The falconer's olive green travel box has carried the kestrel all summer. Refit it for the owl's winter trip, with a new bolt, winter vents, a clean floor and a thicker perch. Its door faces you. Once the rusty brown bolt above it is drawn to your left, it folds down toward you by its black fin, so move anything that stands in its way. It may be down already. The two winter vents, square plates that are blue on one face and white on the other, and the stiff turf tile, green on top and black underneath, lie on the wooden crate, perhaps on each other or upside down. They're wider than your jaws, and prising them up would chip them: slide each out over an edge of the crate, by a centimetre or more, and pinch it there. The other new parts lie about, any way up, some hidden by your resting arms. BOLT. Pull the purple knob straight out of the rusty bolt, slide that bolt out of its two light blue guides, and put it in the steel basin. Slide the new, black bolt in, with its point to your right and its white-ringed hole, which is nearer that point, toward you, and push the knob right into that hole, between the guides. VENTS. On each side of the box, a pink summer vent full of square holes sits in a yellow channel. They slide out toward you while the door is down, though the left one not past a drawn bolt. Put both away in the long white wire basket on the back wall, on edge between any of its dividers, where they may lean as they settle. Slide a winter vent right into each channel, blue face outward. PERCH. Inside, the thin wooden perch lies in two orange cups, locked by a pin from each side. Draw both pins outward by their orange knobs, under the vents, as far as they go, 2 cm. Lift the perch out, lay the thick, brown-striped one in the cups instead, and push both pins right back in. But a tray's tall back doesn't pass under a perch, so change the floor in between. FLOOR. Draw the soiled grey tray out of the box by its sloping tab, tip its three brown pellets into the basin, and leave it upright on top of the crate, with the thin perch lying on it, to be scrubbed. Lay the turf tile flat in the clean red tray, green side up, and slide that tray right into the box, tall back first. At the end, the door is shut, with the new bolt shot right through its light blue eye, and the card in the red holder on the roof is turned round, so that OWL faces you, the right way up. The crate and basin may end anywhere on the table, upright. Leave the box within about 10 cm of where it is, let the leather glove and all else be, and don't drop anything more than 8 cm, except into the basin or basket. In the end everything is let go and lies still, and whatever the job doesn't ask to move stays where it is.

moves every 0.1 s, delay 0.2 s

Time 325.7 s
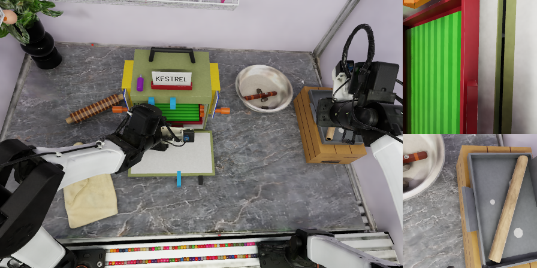C564 R595630332525578557597477489019 L489673342537565566502571429006

L500502509
L500502505
L500503503
L500502503
L500502503
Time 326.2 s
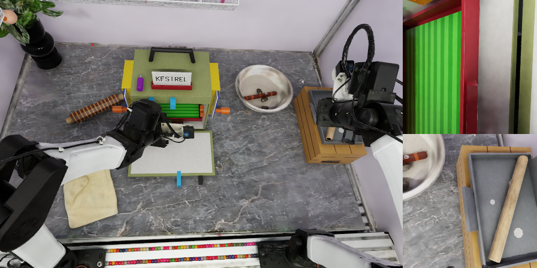C564 R595630332525578557597477489019 L489672345537564567502571430006

L500503503
L500502503
L500501503
L500500500
hold
hold
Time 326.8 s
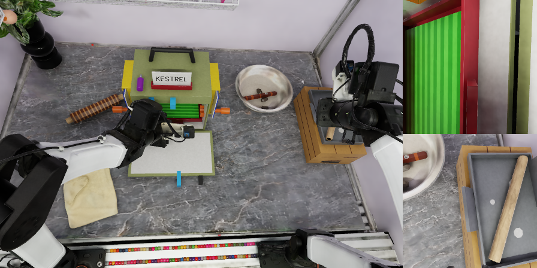C564 R595630332525578557597477489019 L489673345537566566502570429006

hold
L500500500500500500514
L500500500500500500513
L500500500500500500510
L500503498
L500503497
L500503497
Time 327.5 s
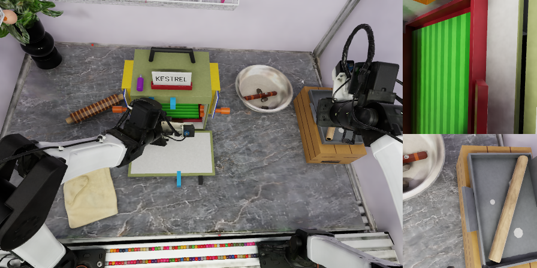C564 R595630332525578557597477489019 L489672345537565566502571429018

L500503497
L500503497
L500503497
L500503497
L499503498
L499503498
L499503498
L499503498
L498503498
L498503498
L499503498
L499503498
L499502498
L499502499
L499502499
L499502499
L499502499
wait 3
L499498499500500501513
L498496498500501501513
L496493497500501501508
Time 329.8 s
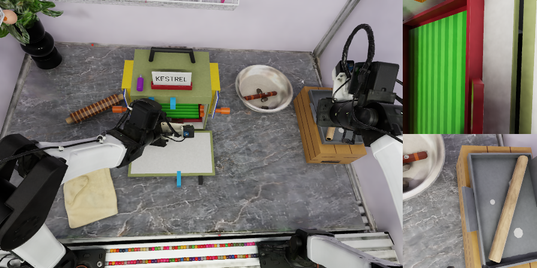C564 R595630332525578557597477489019 L488673345537565566502571429020

L496490497
L496486495
L496482494
L495480493502500499528
L494480492502499500528
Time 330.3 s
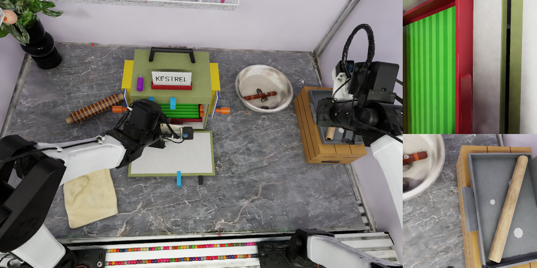C564 R595630332525578557597477489019 L487673343536567565500569428030

L492480488501498500516
L489480485500497499500
L487480483500496499500
L488481482500497500500
L483486478499493502500
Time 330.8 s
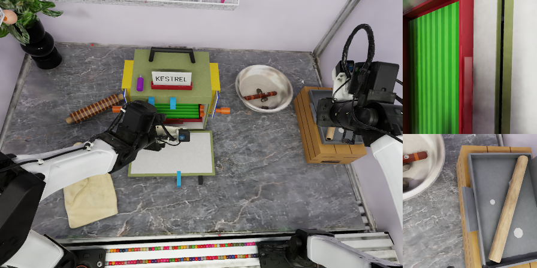C564 R595630332525578557597477489019 L485670340535568565501569428058

L478491474498490504500
L471497469496487506500
L467500468495485507500
L473500476496487506500
L469499478496486506500
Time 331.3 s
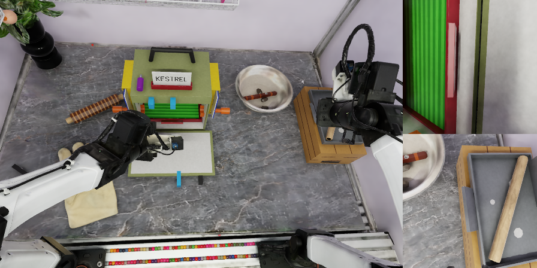C564 R595630332525578557597477489019 L478666331528570566504568426058

L465499478495485507500
L465498478496485506500
L461497480494485506500
L456498482493484506500
L460499485493486506500
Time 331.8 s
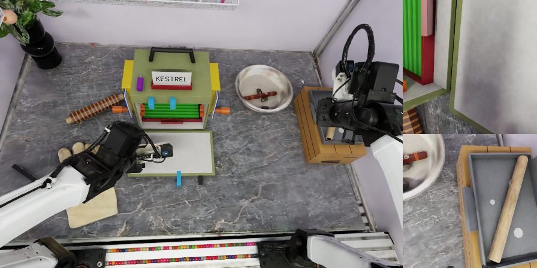C564 R595630332525578557597477489019 L466667321510576564511563423058

L456498490491486505500
L454497492488487505500
L463495495490490503500
L468488503491491501500
L469486508491492500500
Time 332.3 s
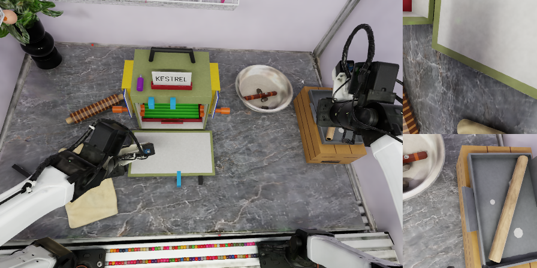C564 R595630332525578557597477489019 L451668316495583556519556419058

L470486511491493500500
L469490515490493499500
L471493516488494498500
L472492518488494498500
L475491524487494497500
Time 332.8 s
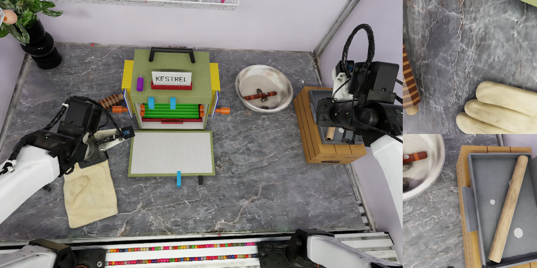C564 R595630332525578557597477489019 L437665320486588545532547418058

L479492527486495495500
L481494526486495495500
L485496527486495494500
L490497526485496494500
L493498526486497493500
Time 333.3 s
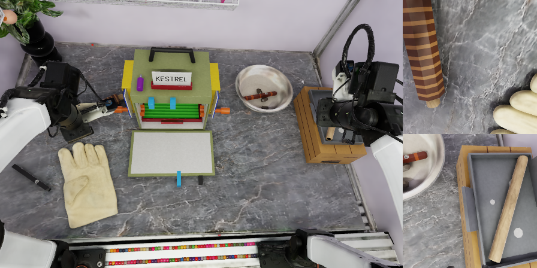C564 R595630332525578557597477489019 L425663332484594530544534417058

L495499515488498494500
L499501507488499495500
L502501504489500495500
L504501508490500495500
L503501506491500496500
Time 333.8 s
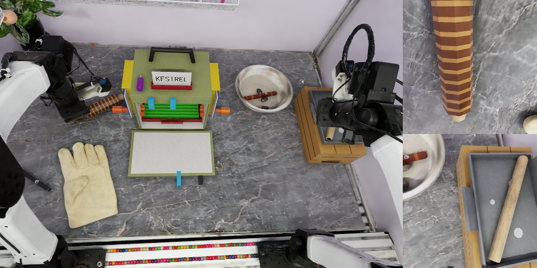C564 R595630332525578557597477489019 L420663345488598518551521417058

L502501503492500496500
L502500501493500497500
L501500500493500497500
L501500501493500497500
L501501502493499496500
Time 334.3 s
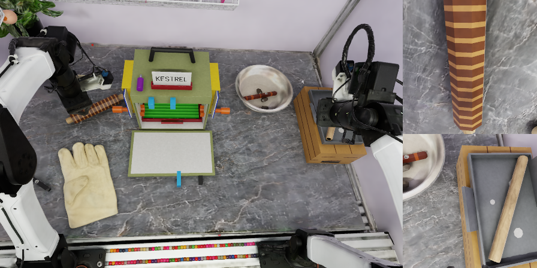C564 R595630332525578557597477489019 L421664351491599512551514415058

L501500500494499497500
L501500497495500497500
L501499494495500498500
L501499494496500498500
L501499495497500498500
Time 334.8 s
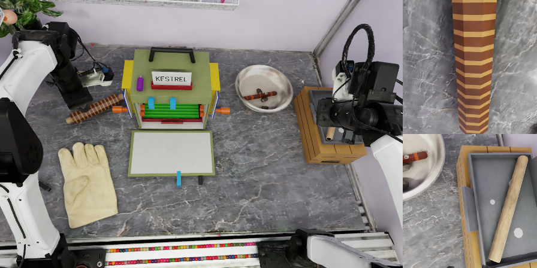C564 R595630332525578557597477489019 L421664353493599508552510415058

L501499495497500498500
L501499496498500498500
L500500498
hold
hold
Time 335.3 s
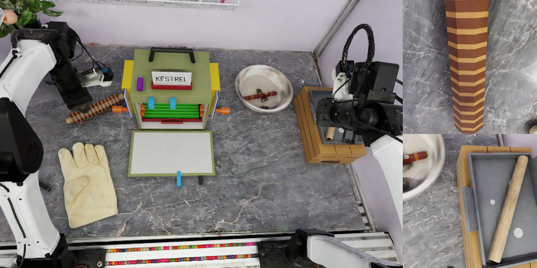C564 R595630332525578557597477489019 L421664352495600506552508415058

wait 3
L500509505502499500500
L499519510503498500500
L498529511503498500500
L498534509502497500500
L498528506501497500500
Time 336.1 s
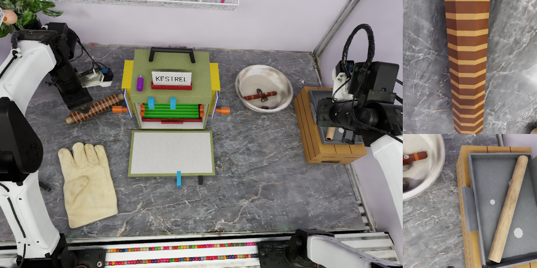C564 R595630332525578557597477489019 L421666353495600506553508415058

L498521505502497500500
L498516504
L498517501501498500500
L499514500
L499513500
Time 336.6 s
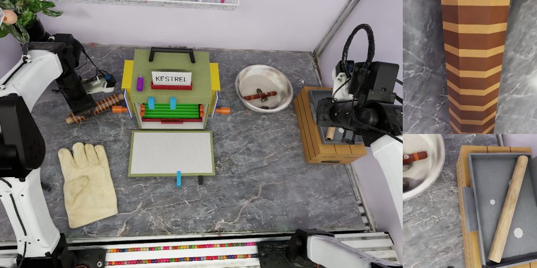C564 R595630332525578557597477489019 L421674354495600506554508416058

L500514499
L499515498499499500500
L499515498
L499513499
L499510498
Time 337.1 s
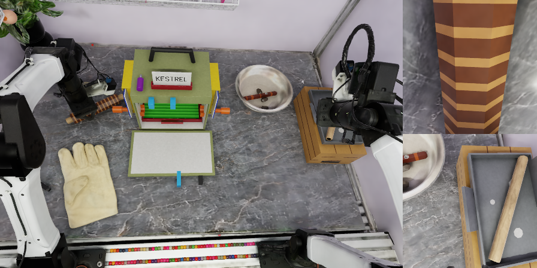C564 R595630332525578557597477489019 L420678354495600506554507416058

L500507498
L500506498
L500506498
L500506498
L500504498
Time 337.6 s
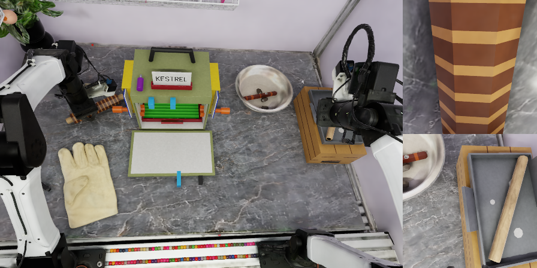C564 R595630332525578557597477489019 L420680354495600506554507416058

L500502499
hold
hold
hold
hold
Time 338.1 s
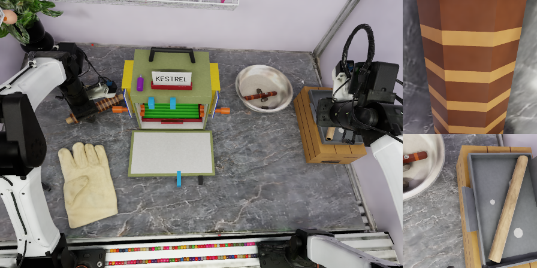C564 R595630332525578557597477489019 L420681354495600505554507416058

L500499500500500501460
L500499500500500501460
L500499500499500501460
L500499500499500501468
L499499500500500501468
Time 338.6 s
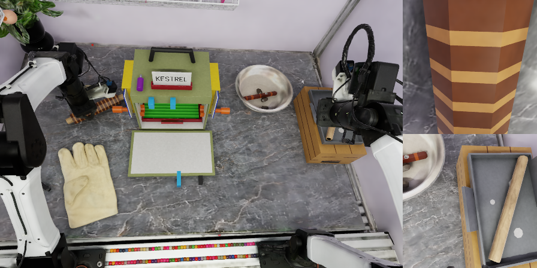C564 R595630332525578557597477489019 L420681354495600505555507417034

L500499501500500501468
hold
hold
L498499501
L498499501
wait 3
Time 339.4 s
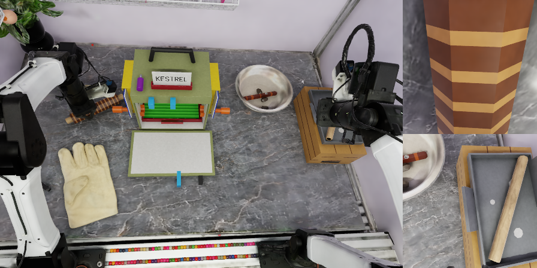C564 R595630332525578557597477489019 L420681354494600506555508417034

hold
L500485496
L500470491498500499490
L493451487505497501490
L487436485513495502490
L484427474517494503490
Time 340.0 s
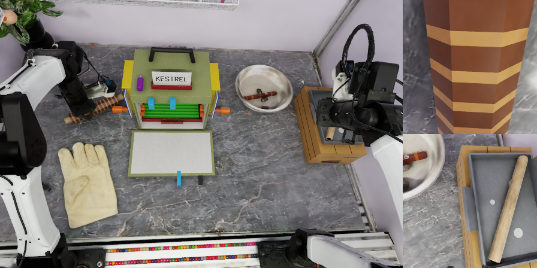C564 R595630332525578557597477489019 L420679353494600503555506417034

L483423468519494504490
L487429463520494504490
L491438459520495505490
L497445456521496506490
L501447456523496507490
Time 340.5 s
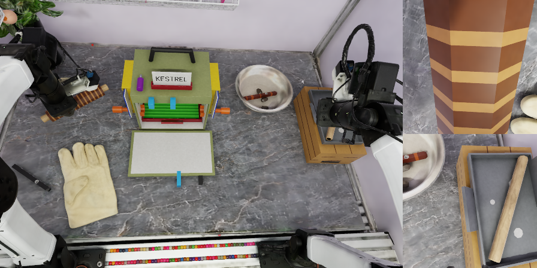C564 R595630332525578557597477489019 L416657342490598518559520422034

L507455461523497508490
L513464466523498508490
L515472471521498507490
L517481473521498507490
L520484475522499508490
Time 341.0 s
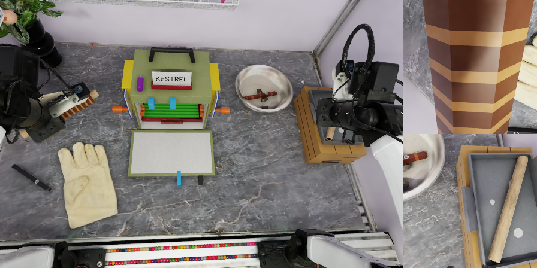C564 R595630332525578557597477489019 L419638321480589540557544431034

L521487477521499507490
L524490481522500507490
L525493485522500507490
L525497487521500507490
L526498492522499505490
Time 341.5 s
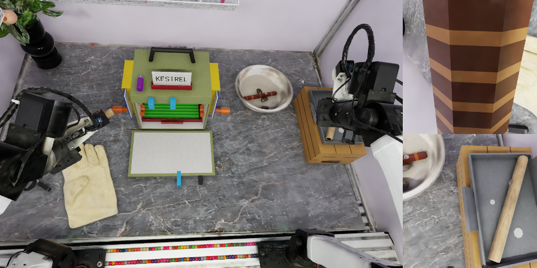C564 R595630332525578557597477489019 L429635309475579555548560436034

L528499496524499504490
L528500499524500503490
L530501503523501502490
L532502508523502502490
L534504510522503501490
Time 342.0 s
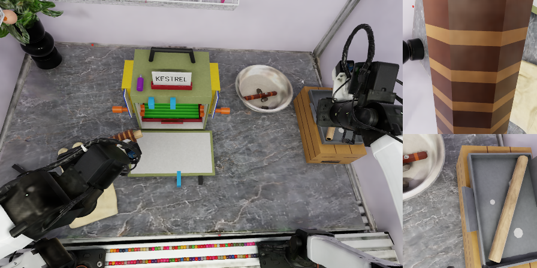C564 R595630332525578557597477489019 L445640303474564572530576443034

L535505513521505501490
L536504516521507501490
L536502517519508501490
L538502520518510500490
L540501523516512499490
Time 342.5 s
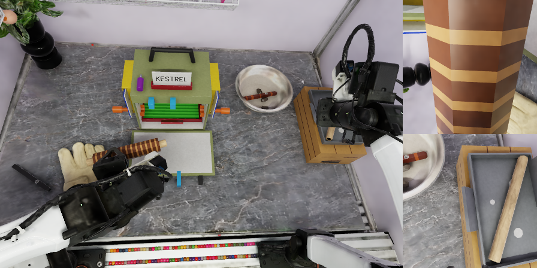C564 R595630332525578557597477489019 L457647305477551583517586452034

L541502525516513499490
L532496520513510497490
L533493524514511496490
L535491528515513494490
L537495531515514496490
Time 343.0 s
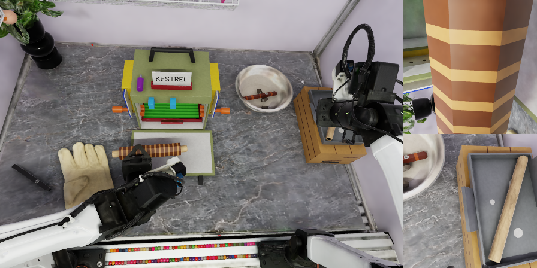C564 R595630332525578557597477489019 L470655311486540591501592460034

L529491523513512495490
L527483523513511493490
L523480523513510491490
L520485523512509493490
L518485521511508494490
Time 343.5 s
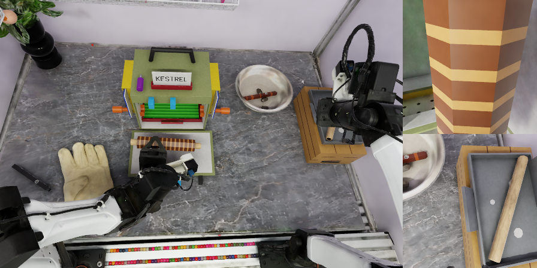C564 R595630332525578557597477489019 L481659321499531595493595468034

L518480517511508493490
L515476514510506492490
L511476513509504491490
L508478512508502492490
L505480513507501492490
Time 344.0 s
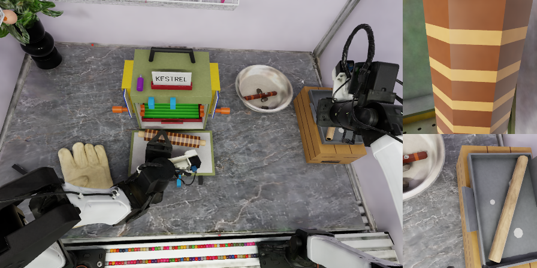C564 R595630332525578557597477489019 L485662327505528596489596473034

L504482513506501493490
L504482513506501493490
L504483511506501493490
L504483508506501493490
L504483505506501493490
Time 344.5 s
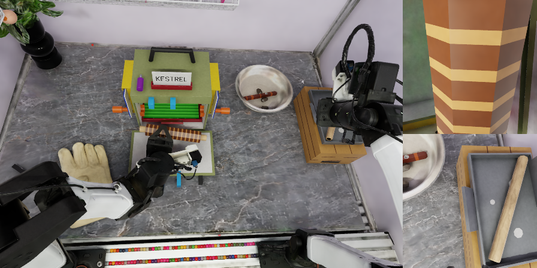C564 R595630332525578557597477489019 L485661331506526596490596474034

L504482504506501493490
L504481504506501493490
L504481504506501493490
L504482504506501493490
L503483504505501494490
L502485503504501495490
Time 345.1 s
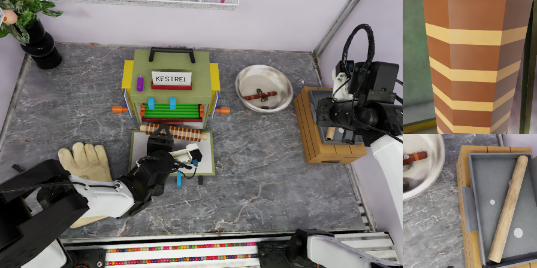C564 R595630332525578557597477489019 L485661332506526596491596475034

L501489502503500496490
L501491501502500497490
L501493500
L500494500
L500496500
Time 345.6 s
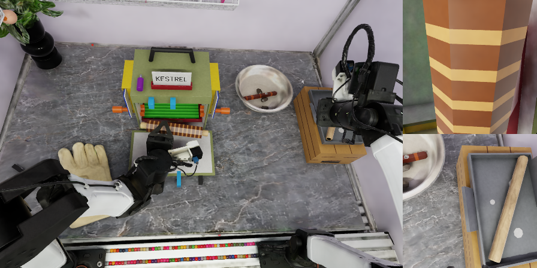C564 R595630332525578557597477489019 L486658333507522597494597478034

L500498499
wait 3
L500501502
L501501505
L501501507500501500490
L500503509
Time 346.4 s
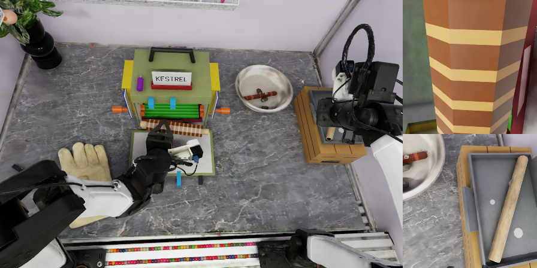C564 R595630332525578557597477489019 L486657333508521597496598479034

L499506509
L500506508
L501507508
L501509508500500502490
L500511508
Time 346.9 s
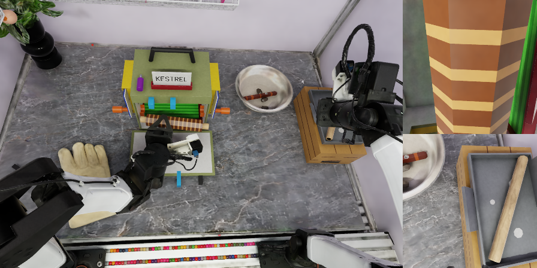C564 R595630332525578557597477489019 L486655336508520598498598481034

L500513509499500503490
L500511509499500503490
L500510509
L498510506
L495511504499501503490
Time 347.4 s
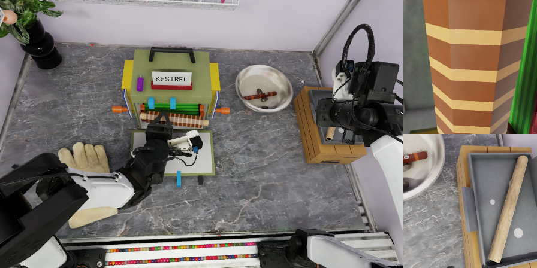C564 R595630332525578557597477489019 L486655339508519598499598481034

L495511502498501503490
L493512501498500503490
L492513500498500503490
L491513499498499503490
L491515500497495503490
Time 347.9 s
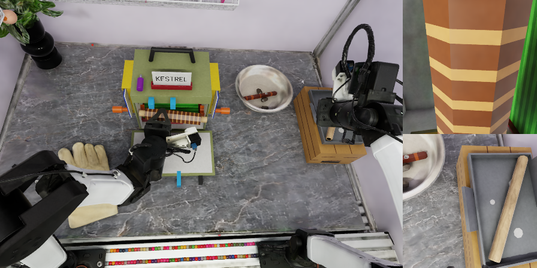C564 R595630332525578557597477489019 L484654341508518598499598482034

L491517500496492503490
L493516502497490503490
L493516505497488503490
L493516506497488504490
L493516507496490504490
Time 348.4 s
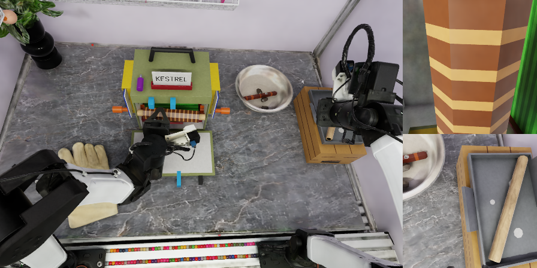C564 R595630332525578557597477489019 L483654342503518598501598482034

L493517506496492504490
L496518506496495505490
L498519506496498506490
L501519506496500506490
L500518505496501506490
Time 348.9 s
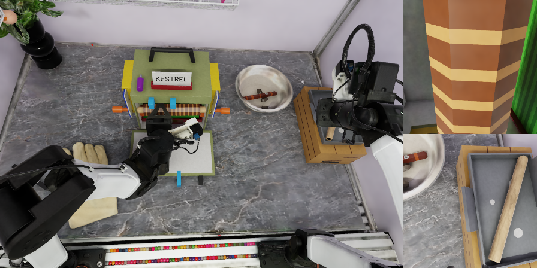C564 R595630332525578557597477489019 L483653345496517598503599483034

L500517507496501506490
L500517508496500505490
L500518508496500505490
L500519508495500505490
L500520508495500505490
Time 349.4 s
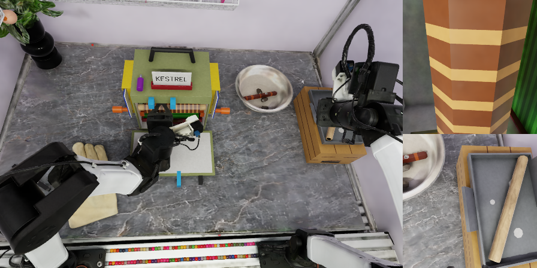C564 R595630332525578557597477489019 L483653347496517599502599484034

L500520507495500505490
L499523506493500504490
L499526504491500504490
L500528504490500503490
L499527502490500502490
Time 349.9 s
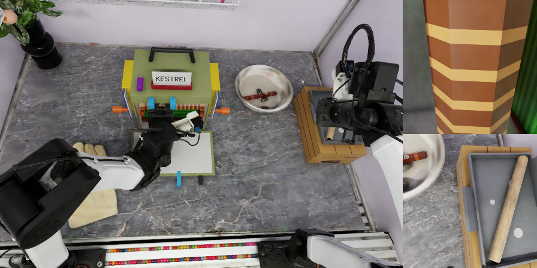C564 R595630332525578557597477489019 L483653350495517598502599483034

L499529501489500502490
L499530500487500503490
L499528500488500503490
L499527499487500503490
L499527498486501503490
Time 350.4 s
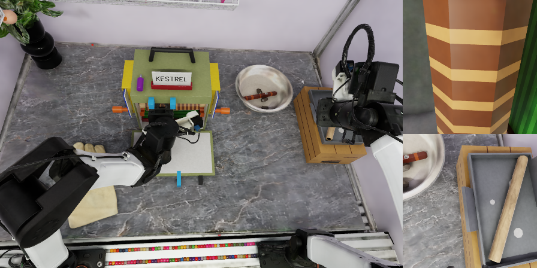C564 R595630332525578557597477489019 L483657351495525597503597475034

L499526499485501503490
L499525498484501503490
L499520497487501503490
L499516496491501503490
L499513495494501502490
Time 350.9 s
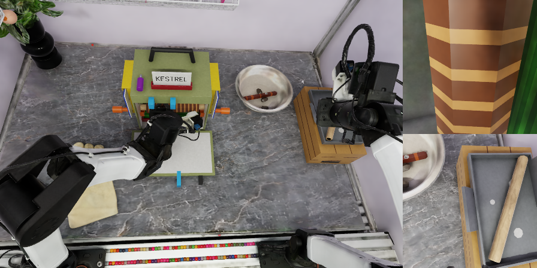C564 R595630332525578557597477489019 L483662352494537593502593463034

L499510497495500502490
L499508497496500501490
L499507498497500501490
L499506498
L499505498
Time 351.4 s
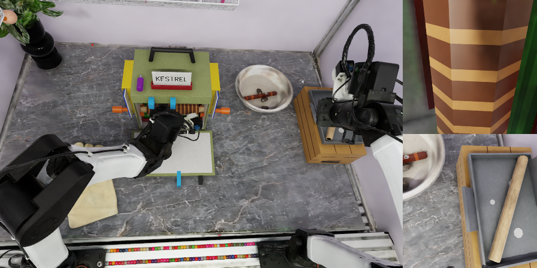C564 R595630332525578557597477489019 L483664352495542591501591458034

L498505498
L498505498
L499505498
L499505498
L498505498
L499505498
L499505498
L499504498
L498504499
L498504499
L499504498
L499504498
L499504499
L498504499
L498504499
L499504499
L499503499
R488507506500497507482 L499503499499500501514
R475515511499495514482 L499503499499500501509
R473517512499494515495 L499503499499500501508
R467521516499493519500 L500497494
